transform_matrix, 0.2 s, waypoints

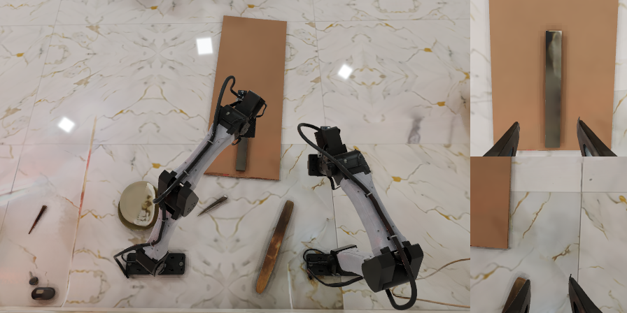R 299 -235 173, 32 0 -95, 0 -100 0, 37. L 445 16 149, 39 -3 -92, -9 -100 0, 57. Camera -8 6 1112, 34 3 -94, 0 -100 -3
right matrix: 0.947 -0.002 0.321 0.299 -0.002 -1.000 0.001 -0.235 0.321 -0.002 -0.947 0.173; gripper: 0.037
left matrix: 0.918 -0.087 0.387 0.445 -0.082 -0.996 -0.029 0.016 0.388 -0.005 -0.922 0.149; gripper: 0.057

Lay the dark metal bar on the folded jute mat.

done
